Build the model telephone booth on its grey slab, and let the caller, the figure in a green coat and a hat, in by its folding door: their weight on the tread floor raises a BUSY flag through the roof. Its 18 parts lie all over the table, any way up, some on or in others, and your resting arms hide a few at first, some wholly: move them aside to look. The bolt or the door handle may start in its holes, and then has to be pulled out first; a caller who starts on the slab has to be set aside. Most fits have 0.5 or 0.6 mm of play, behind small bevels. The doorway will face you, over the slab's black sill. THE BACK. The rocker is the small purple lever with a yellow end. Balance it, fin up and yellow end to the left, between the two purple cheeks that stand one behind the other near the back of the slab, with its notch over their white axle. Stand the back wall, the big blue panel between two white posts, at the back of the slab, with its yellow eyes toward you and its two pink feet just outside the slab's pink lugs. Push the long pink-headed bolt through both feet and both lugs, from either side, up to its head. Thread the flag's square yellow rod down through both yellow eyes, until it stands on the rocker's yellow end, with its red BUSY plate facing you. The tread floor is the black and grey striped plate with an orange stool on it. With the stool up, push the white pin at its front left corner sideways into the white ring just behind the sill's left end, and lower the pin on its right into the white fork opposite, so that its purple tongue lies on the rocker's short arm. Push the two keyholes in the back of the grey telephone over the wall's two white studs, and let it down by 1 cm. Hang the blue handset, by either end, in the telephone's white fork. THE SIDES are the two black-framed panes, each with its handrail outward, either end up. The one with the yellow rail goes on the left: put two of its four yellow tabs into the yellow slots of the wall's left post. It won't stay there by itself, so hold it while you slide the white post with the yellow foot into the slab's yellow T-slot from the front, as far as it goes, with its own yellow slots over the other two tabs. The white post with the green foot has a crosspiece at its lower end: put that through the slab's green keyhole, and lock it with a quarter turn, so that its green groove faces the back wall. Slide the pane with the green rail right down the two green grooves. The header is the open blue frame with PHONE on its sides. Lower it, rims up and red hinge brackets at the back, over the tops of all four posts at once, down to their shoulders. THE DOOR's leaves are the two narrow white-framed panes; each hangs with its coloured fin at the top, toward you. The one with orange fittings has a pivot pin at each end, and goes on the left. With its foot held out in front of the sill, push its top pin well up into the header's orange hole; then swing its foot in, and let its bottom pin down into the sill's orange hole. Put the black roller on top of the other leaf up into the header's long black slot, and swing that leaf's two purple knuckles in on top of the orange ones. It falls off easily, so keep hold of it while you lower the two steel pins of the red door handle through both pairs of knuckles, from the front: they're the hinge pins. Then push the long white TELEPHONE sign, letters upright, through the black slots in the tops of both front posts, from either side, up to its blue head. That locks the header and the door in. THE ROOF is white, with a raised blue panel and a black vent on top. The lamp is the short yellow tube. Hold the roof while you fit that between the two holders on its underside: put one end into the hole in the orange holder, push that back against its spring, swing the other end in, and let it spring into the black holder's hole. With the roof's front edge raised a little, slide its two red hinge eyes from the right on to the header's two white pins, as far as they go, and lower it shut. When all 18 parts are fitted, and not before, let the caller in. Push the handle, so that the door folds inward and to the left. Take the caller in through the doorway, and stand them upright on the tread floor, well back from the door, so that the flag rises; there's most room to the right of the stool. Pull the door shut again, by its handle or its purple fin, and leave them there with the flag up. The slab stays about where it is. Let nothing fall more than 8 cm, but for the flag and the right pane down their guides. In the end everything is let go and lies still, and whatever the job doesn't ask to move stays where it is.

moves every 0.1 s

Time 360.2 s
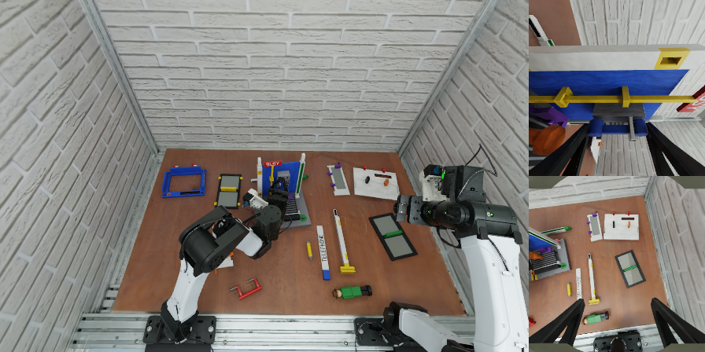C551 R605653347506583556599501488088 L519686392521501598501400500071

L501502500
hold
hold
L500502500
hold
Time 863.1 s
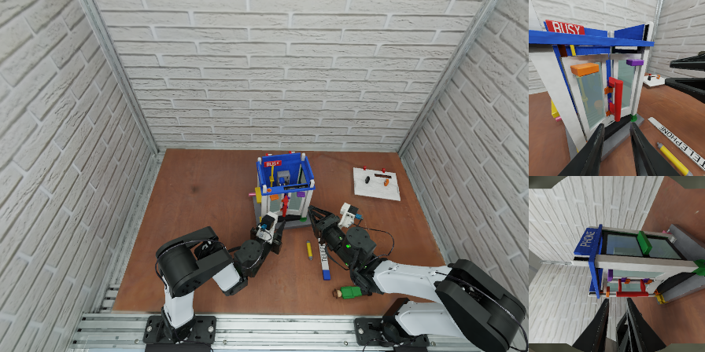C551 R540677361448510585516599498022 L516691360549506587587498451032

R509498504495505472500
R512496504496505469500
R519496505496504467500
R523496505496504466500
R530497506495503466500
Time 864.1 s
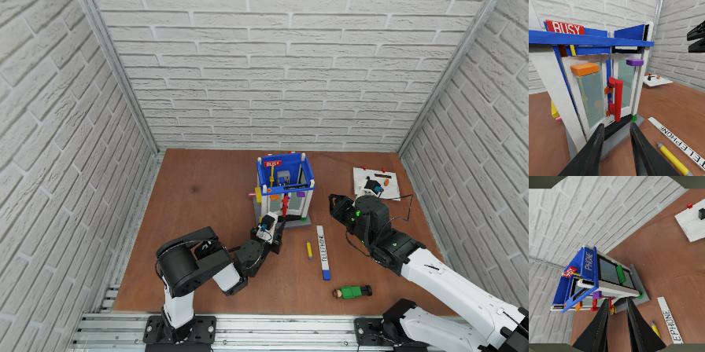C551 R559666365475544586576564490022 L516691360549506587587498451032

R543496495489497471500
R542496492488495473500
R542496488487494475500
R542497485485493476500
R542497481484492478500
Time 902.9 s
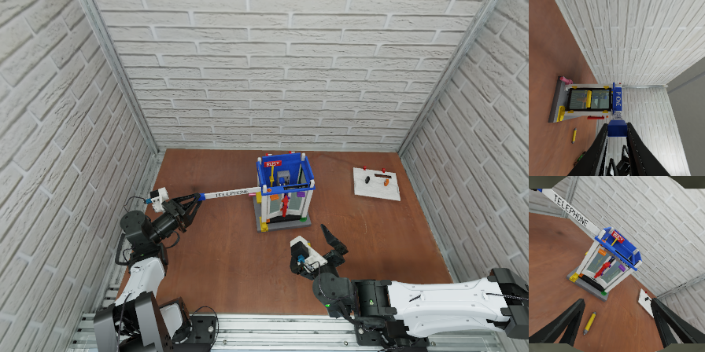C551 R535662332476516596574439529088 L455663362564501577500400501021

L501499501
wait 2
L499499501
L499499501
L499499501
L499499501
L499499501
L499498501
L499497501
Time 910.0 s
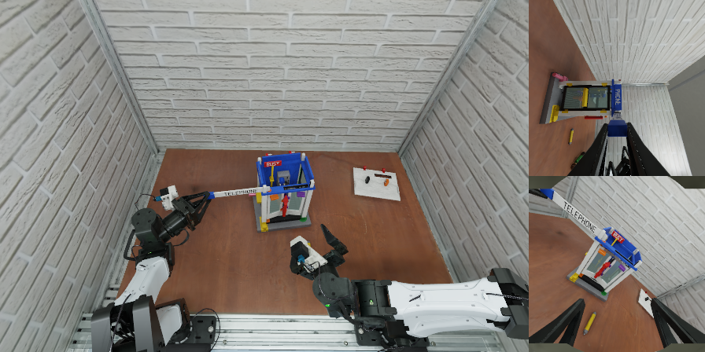C551 R535662332476516596574439529088 L462663363566500575500400500021

L501501505499496500490
L502501505499495500490
L503501506499495500490
L502501506499495500490
L502501506499495500490
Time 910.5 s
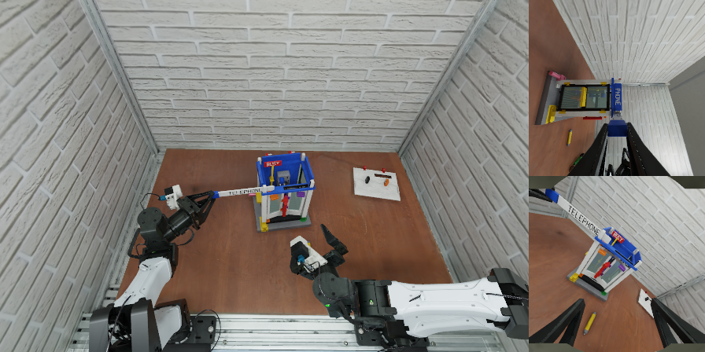C551 R535662332476516596574439529088 L465663364566501575501400500021

L502502506499495499490
L502501506499495499490
L499501506499495500490
L499501506500495500490
L500501506500495500490
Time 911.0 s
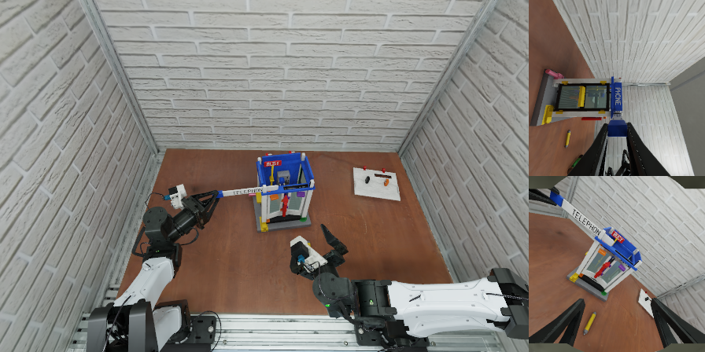C551 R535662332476516596574439529088 L469663365566501576501400501021

L502501506500495500490
L502501506500495500490
L501501506500495500490
L500501506500495499490
L501501506500495499490
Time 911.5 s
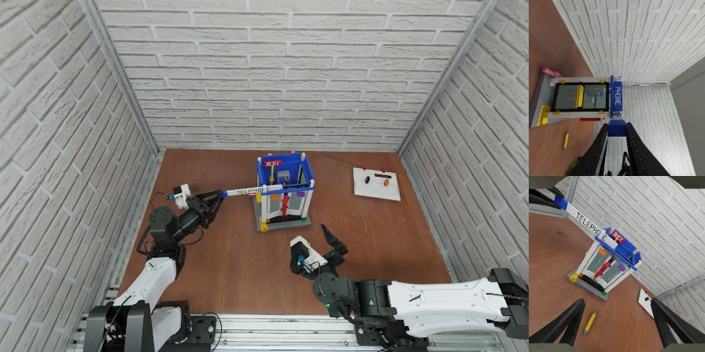C551 R535662332476516596574439529088 L472663365565501576501400500021

L502501506499495499490
L503501507499496500490
L501501507499496500490
L501501507500496500490
L502501507500496500490
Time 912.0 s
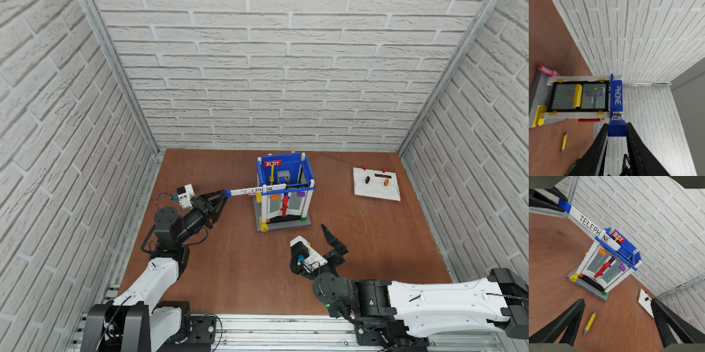C551 R535662332476516596574439529088 L474663365565501576501400500021

L504501507500497500490
L505501507499497499490
L503501507499497500490
L503500507499497500490
L503500507499497500490
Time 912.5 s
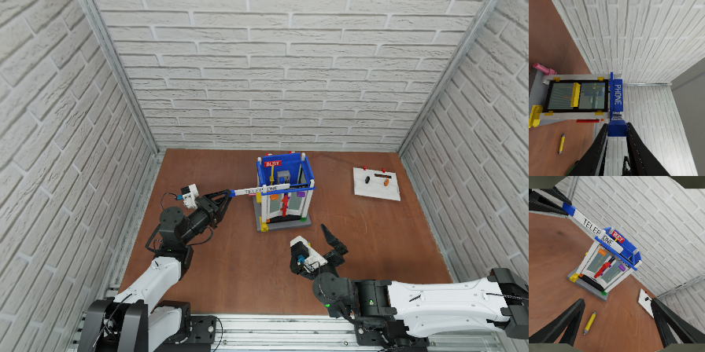C551 R535662332476516596574439529088 L478663366564500577500400500021

L505500508499497500490
L506500508
L504500508
L504500508
L504499508
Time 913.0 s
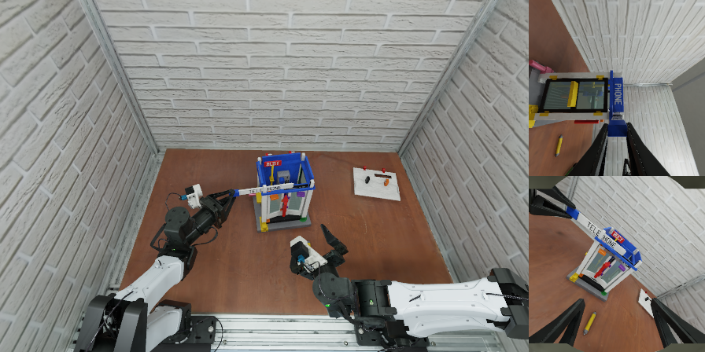C551 R535662332476516596574439529088 L481663366564500577500400500021

L506499508
L506499508500499500490
L505500507
L506500507
L507499506
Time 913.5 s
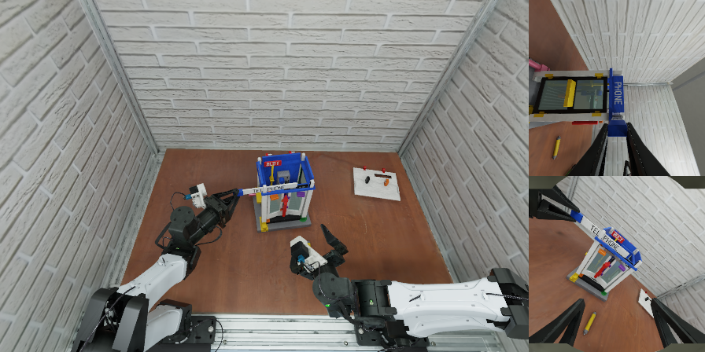C551 R535662332476516596574439529088 L484663367564500577500400500021

L508500506499499500490
L507499506
L507500505499500500490
L508500505
L507500505
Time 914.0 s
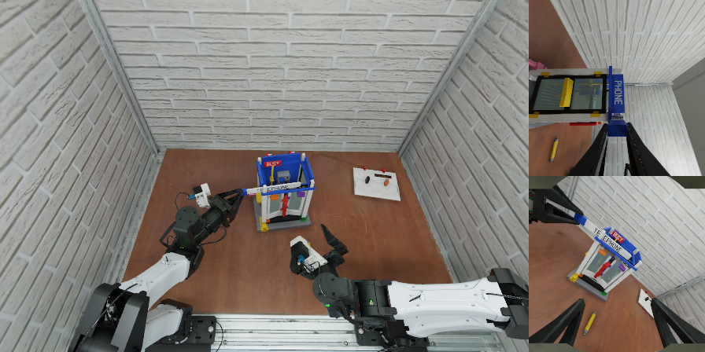C551 R535662332476516596574439529088 L487663367564500577500400500021

L507500505499501500490
L508500505
L510500505
L512500504498502500490
L511500503498503500490
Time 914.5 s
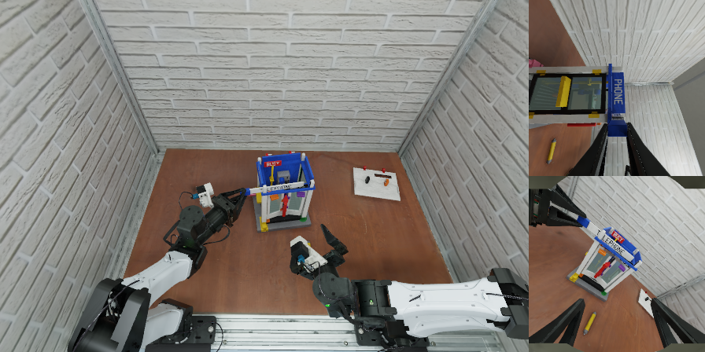C551 R535662332476516596574439529088 L489663367564500577500400500021

L508500503
L505500503
L504500503
L504500502
L504500502
L503500502
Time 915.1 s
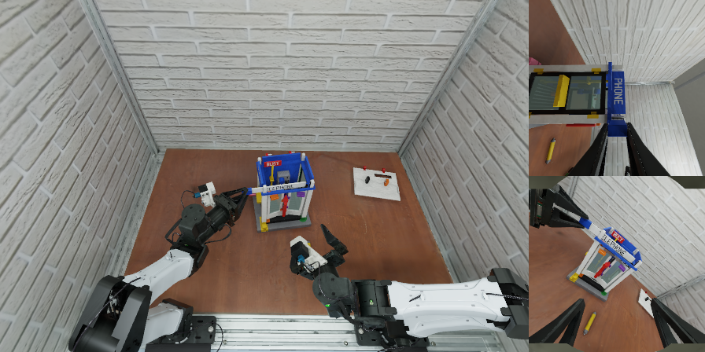C551 R535662332476516596574439529088 L490663368565500576500400500021

L502500501
hold
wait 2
L501500500
L503500501
L504500501
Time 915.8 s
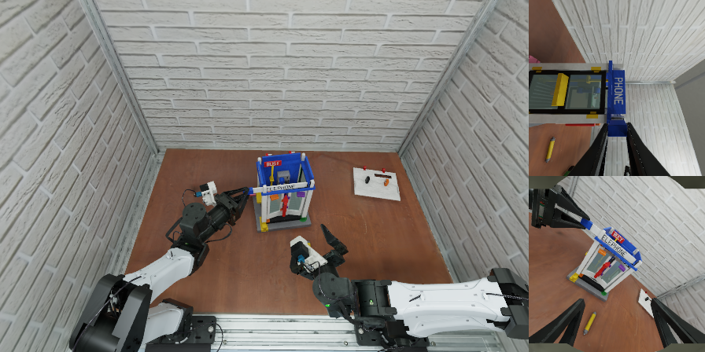C551 R535662332476516596574439529088 L491663368566501575500400501021

L504500501
L504500501
L504500501
L504500500
L503500500
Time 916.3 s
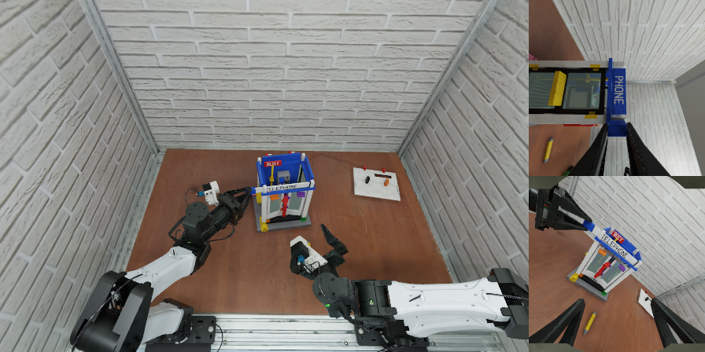C551 R535662332476516596574439529088 L493663368566501575500400502021

hold
hold
L502500500
L502500500
L502500500
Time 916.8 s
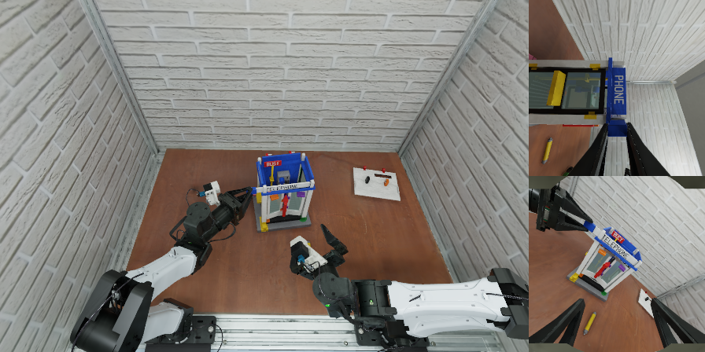C551 R535662332476516596574439529088 L494663368566501575500400502021

L502500500
hold
hold
L502500500
L502500500
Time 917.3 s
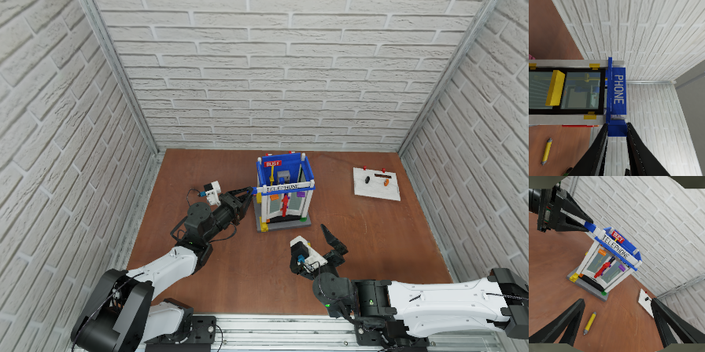C551 R535662332476516596574439529088 L494663368566501576500400501021

L503500500
L503500501
L504500501
L504500501
L504500501
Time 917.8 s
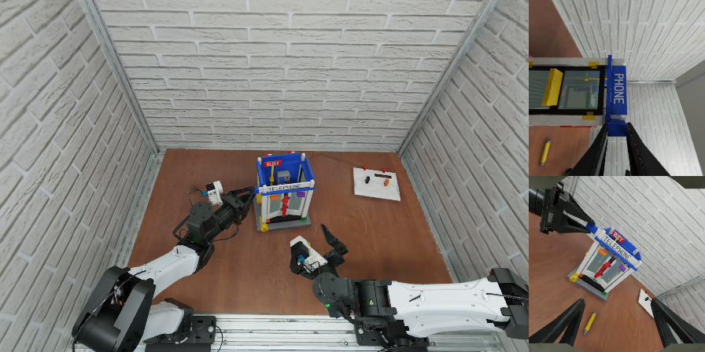C551 R535662332476516596574439529088 L496663369566501575500400501021

L503500501
L502500500
hold
hold
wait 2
L502500500
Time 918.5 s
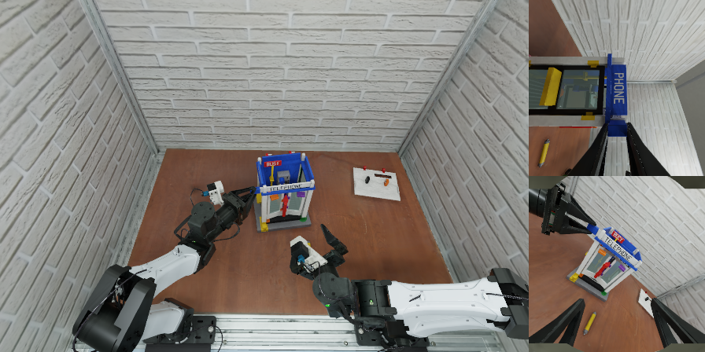C551 R535662332476516596574439529088 L496663369566501575500400501021

L504500501
L506500501
L507500502
L507500502500499500490
L506500502
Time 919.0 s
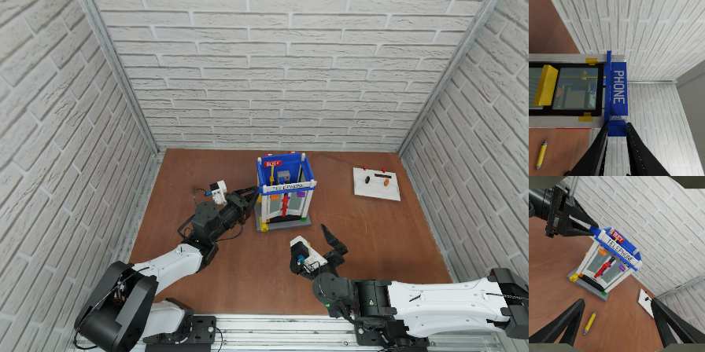C551 R535662332476516596574439529088 L499663369565501576500400501021

L504500502
L500500500
hold
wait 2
L500500500500500500528
L500500500500500500528
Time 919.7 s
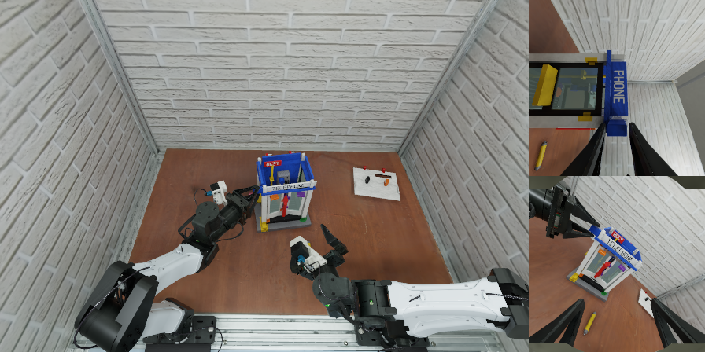C551 R535662332476516596574439529088 L499663369565501576500400501038

L500500500500500500519
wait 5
L498500499
L497500498
L496500496
L495499493
L493499490
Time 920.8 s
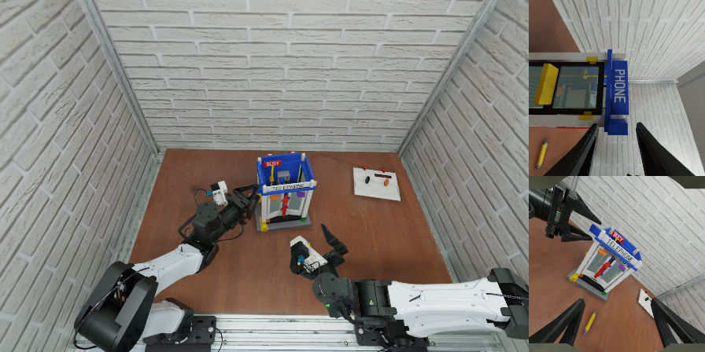C551 R535662332476516596574439529088 L499663369565501576500400502048

L490499487
L489501486
L489503488
L492503488
L493504489
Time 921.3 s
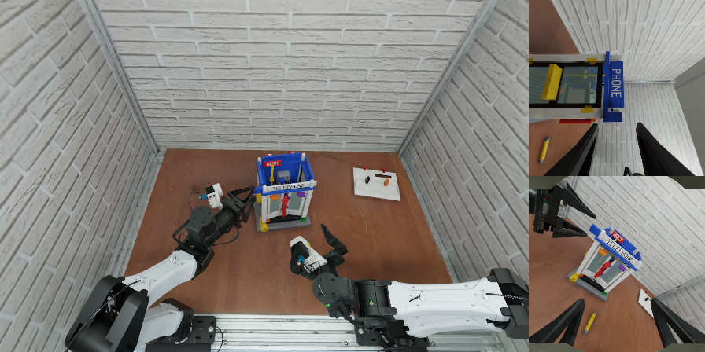C551 R535662332476516596574439529088 L495662365564500576500400501048

L493504488
L493503488
L494503491
L497504493
L498505495
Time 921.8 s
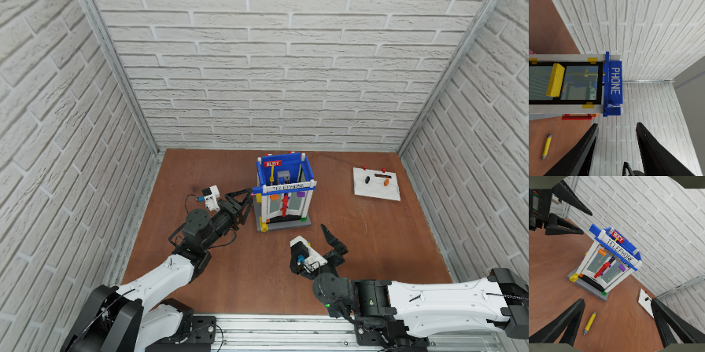C551 R535662332476516596574439529088 L494662364564500576500400500048

L499505495
L498504495
L498504495
L499503496
L499501497
hold
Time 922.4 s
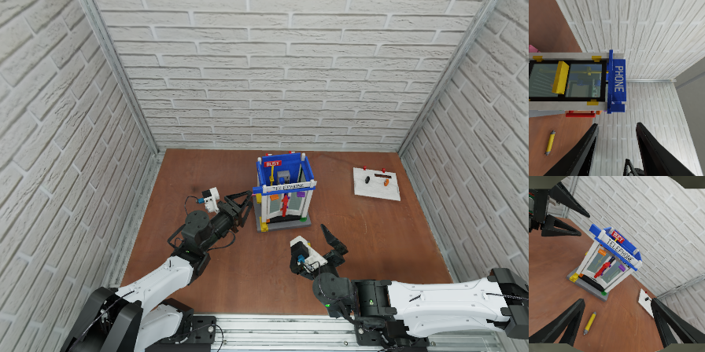C551 R535662332476516596574439529088 L494663362565501576500400502048

hold
hold
hold
hold
R500506511493500496460 L493509500496499508500
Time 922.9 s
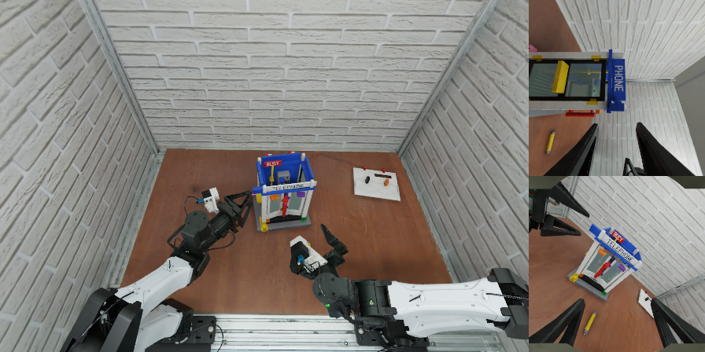C551 R535662332475517595574439530079 L493663362565502576501400502048

R501512522486499491460 L487518500493499515500
R507509534481503492463 L478515498492498520500
R514508537478505493483 L475508497492498522500
R514509529480504494491 L478503496494498520500
R519509527480505496500 L476499492495498521500
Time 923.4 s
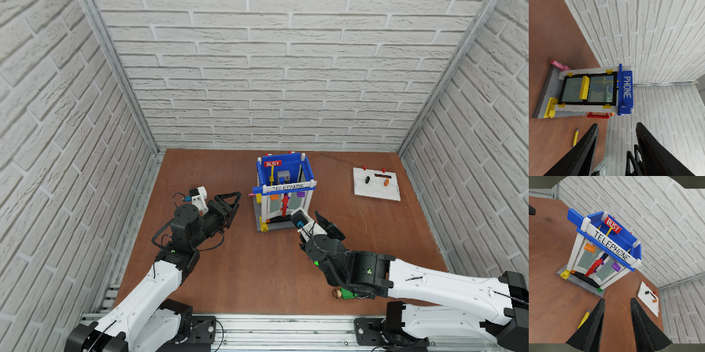C551 R538660346484535592574442535033 L484665361559518579521402507048

R522509526481507498500 L473499489495498522500
R524505526482508500500 L472496489496497521500
R526503525482509502500 L472491488497497521500
R528502524482510504500 L472492488497497522500
R526502522484510504500 L473493490497497520500
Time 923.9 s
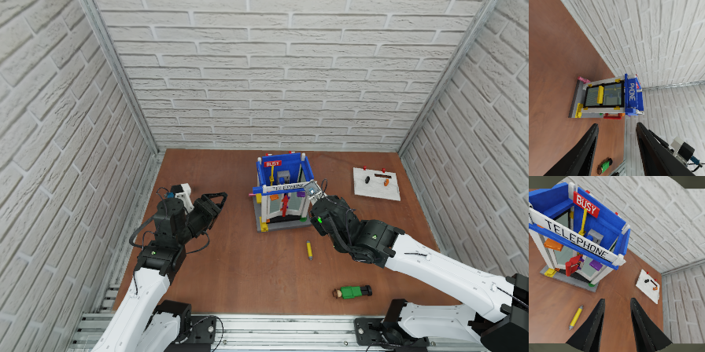C551 R548658359495552585581452534033 L472660358548532582542410510048

R526504523484510505500 L474493491498497521500
R525505525484509506500 L475495493497497521500
R525505526485510507500 L476494494497497521500
R522508528487509508500 L477495495497497521500
R519512529489508508500 L478497496496498521500
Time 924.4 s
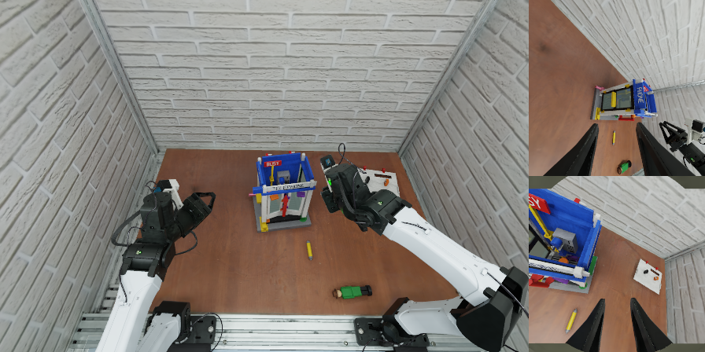C551 R558658372503564577589464527033 L464656355537542582561422513048

R519515533489508509500 L478500496495498520500
R514512526491506507500 L481499497496498517500
R515513525492506507500 L482501497495499516500
R517514525493506507500 L482501497494499517500
R521518530492508507500 L480499497494499518500
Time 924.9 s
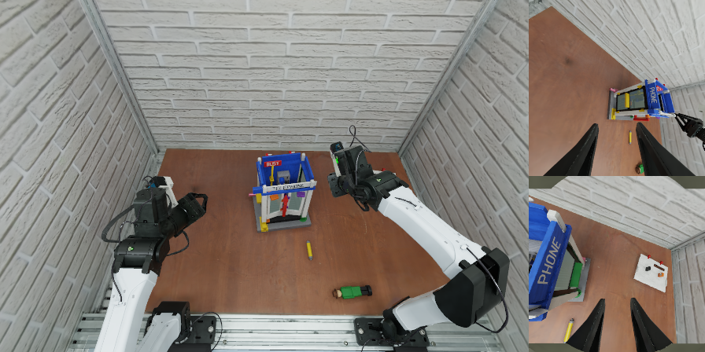C551 R565663384505572570594474520033 L457656354528552581575436516048

R519516525493507506500 L484499497495500516500
R518516524494506507500 L483500496495500516500
R520517523494506508500 L482500495494500516500
R525518528494507508500 L480499495493501517500
R520516524495506507500 L484498496494501515500
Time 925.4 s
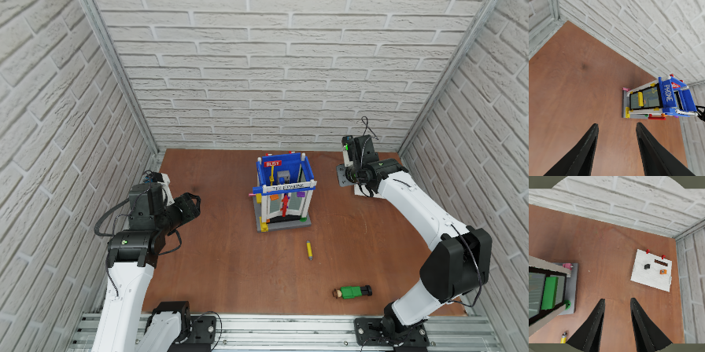C551 R575670394507578563598482511033 L452656353518561577585451519048

R519517523496505507500 L484500494493501515500
R521517523497505508500 L484501493492502516500
R527518527497507509500 L481500492491502517500
R523515523497506507500 L484498494492502514500
R522516521497506507500 L484499492492502514500
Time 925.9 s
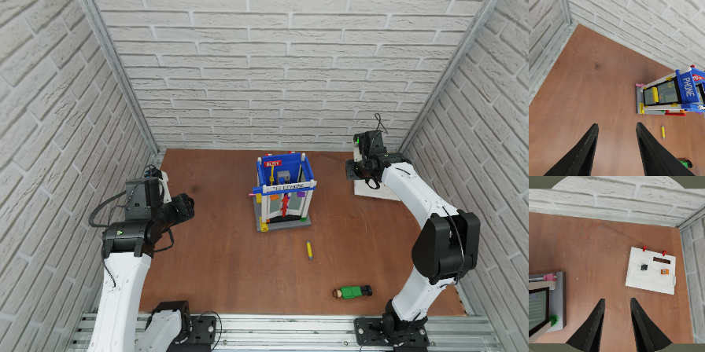C551 R584677402506581558599489504033 L447656351511569572592465519048

R523517521498505507500 L484499491491503515500
R528520523498506508500 L482499490490504516500
R525517519498506506500 L485499492491503514500
R525519517498506506500 L484499491491503514500
R525519517499505506500 L484499490489504514500
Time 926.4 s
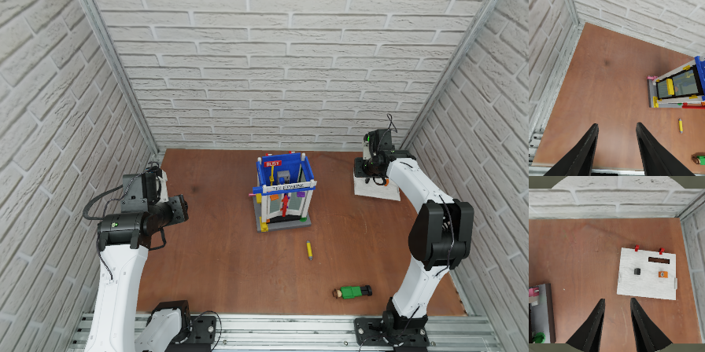C551 R594685410506584554600496496033 L442656348503577564597482517048

R525518517499505506500 L484497491490504513500
R529520517499506505500 L484495492490503513500
R528520517500506505500 L485496491491503512500
R518514513500503504500 L488497493493502509500
R515515513501503503500 L490496496495501507500
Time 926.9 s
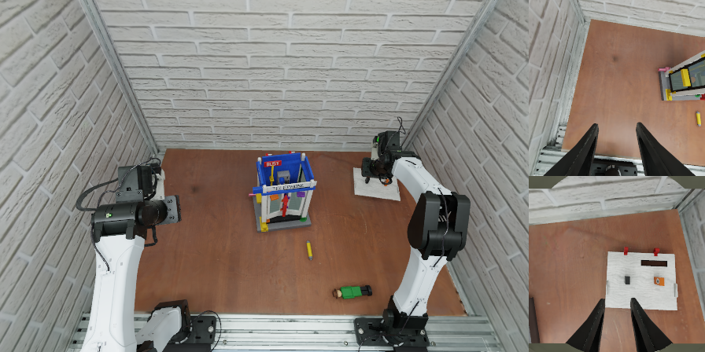C551 R604692415506585553599500489033 L438655346496582558599495513048

R513515512501502503500 L492496499496500505500
R513516513501502502500 L493494501498499503500
R513516511501502502500 L494494501499498503500
R510514508500502502500 L495496500499498502500
R507512505 L496496500
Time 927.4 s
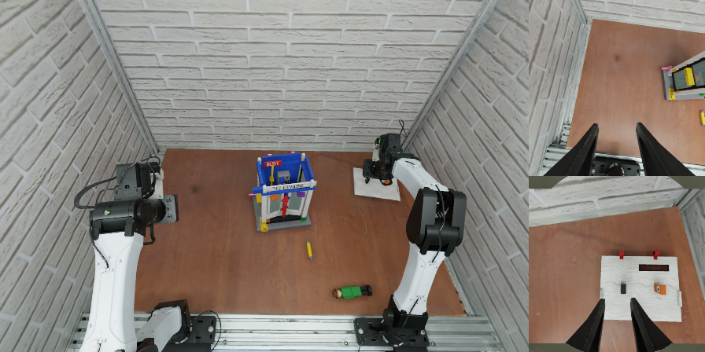C551 R607697418506585553599502487033 L437654346495582557599497513048

R505512503499501501500 L496496500
R505514502 L497496500
R505516500497501501500 L497497500
R505518499497501501500 L497498500
R505517498496501501500
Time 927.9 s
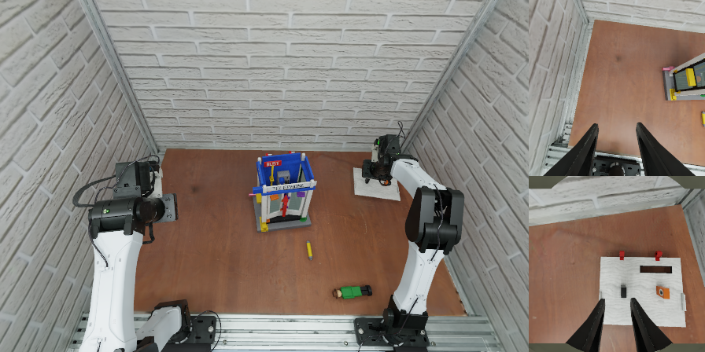C551 R607700419506585553599502487033 L436653347493582556599499514048

R505514498497501501500
R505511498
R505509498
R505509498
R505509498
R504508498
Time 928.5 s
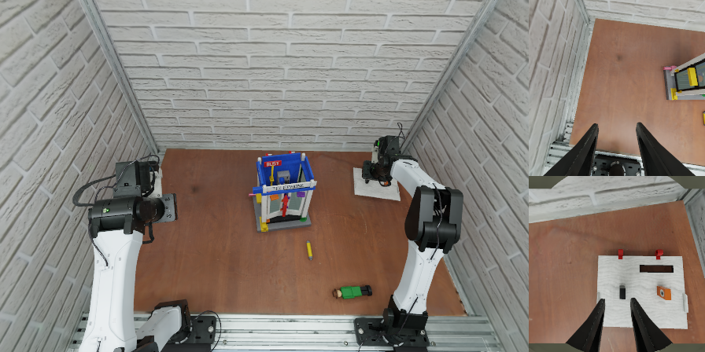C551 R608702418506585552599502486033 L436653346493583556599499514048

R502506499
R500503499
hold
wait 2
R501508501
R502515502499500499500
